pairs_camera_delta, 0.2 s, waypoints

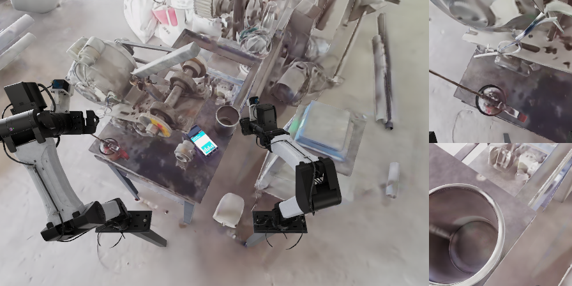R 135 -95 1013, -32 -32 89, 95 -15 28, 44. L -414 -71 730, 0 -18 98, 100 0 0, 95. Camera 978, 1 -48 -88

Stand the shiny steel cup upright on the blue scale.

R: position x=+1 y=-11 z=-7 rotation rx=+1.2 ry=-0.4 rz=+0.3 grip=+1
